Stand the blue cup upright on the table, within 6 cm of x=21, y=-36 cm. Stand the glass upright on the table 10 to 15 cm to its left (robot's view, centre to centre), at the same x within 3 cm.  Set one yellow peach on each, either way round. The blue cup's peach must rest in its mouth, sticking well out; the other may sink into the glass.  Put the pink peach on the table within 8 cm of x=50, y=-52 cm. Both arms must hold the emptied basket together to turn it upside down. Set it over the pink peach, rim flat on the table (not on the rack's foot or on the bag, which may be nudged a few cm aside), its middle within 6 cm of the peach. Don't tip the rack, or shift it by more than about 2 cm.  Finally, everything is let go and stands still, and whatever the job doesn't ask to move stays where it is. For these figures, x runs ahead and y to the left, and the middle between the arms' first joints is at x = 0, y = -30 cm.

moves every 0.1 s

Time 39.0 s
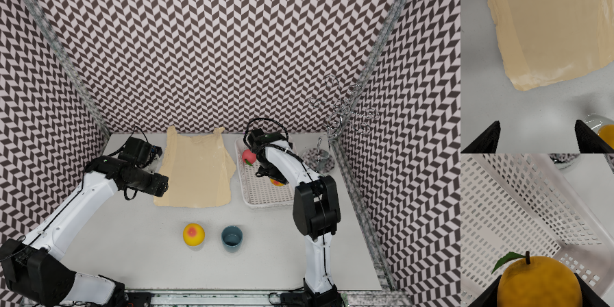C551 R544696378541590515576476439068 L434678363511591540596501471077

R488476481494500499500 L470493513505490498494
R486470481495499500500 L465492516505489498500
R484471474495494503500 L468492515505489498500
R484476464493490506500 L476492514505492498500
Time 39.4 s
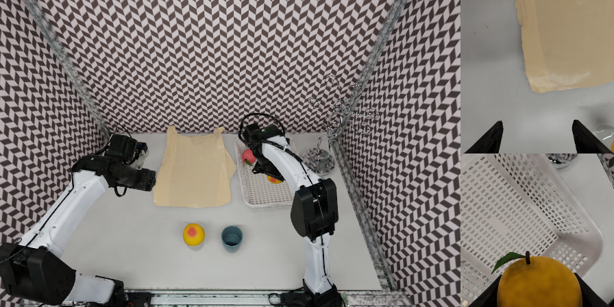C551 R539688375539591514578476442068 L423677367506590543599501483072

R484480455492485509500 L488492510505496498500
R484477451494481512500 L496492508504499498500
R483480451495478514500 L502493506504500498500
R481487455496477514500 L503494505503501498500
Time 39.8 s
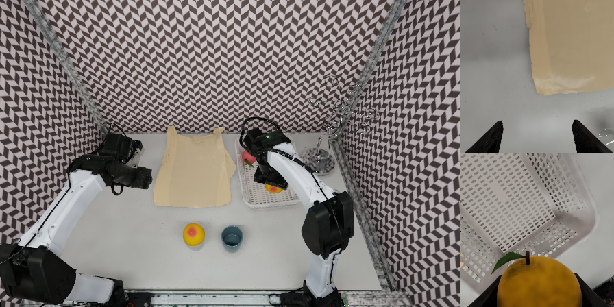C551 R535682361527595514589481458068 L420676368505589544599501486072

R478494459497476515500 L502495504503500498500
R477499461498476515500 L502495504503500498500
R476500462499475515500 L502495504
R476500463500475516500 L501496502
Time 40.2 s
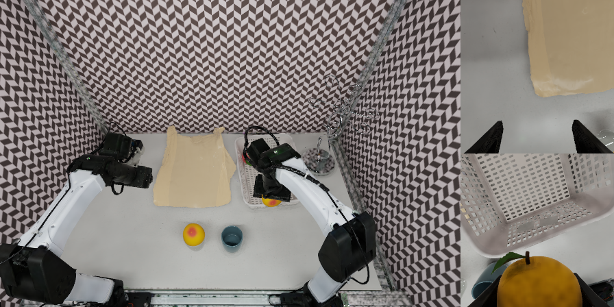C551 R531682350513598514597491476068 L421676369506589546599500486072

R477503464501475515500 L500497501
R478506468501477514500 L500497500
R481506476501481512500 L499498500
R483506481502484511500 L499498499
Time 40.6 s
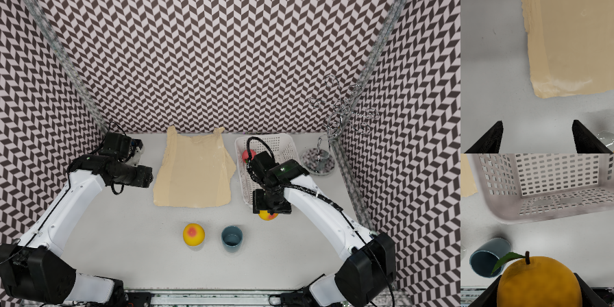C551 R526684339497599514600503499068 L421676369507588546599500486072

R485506484502487510500 L500498499
R486505484502488509500 L500498499
R487502487502489508500
R489502489502491507500
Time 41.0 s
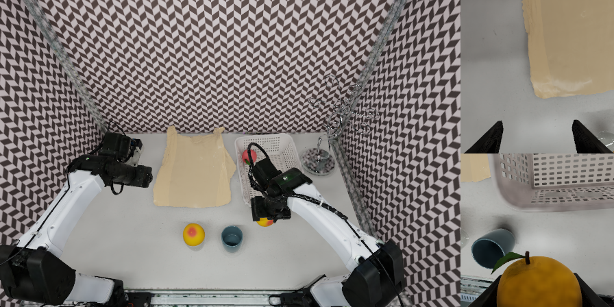C551 R524686335490598514599509508068 L421675369507588547599500486072

R491501491502492506500
R492502490502493505500
R491501490502493505500
R491502489502493506500
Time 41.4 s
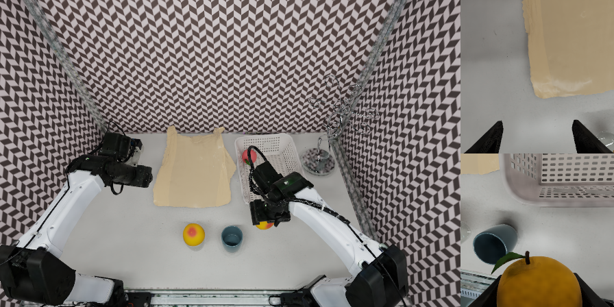C551 R523687333487598514598511514068 L421675369507588547599500486072

R492501491502494505500
R494500493502495504500
R494499495502496504500
R495500496501497503500
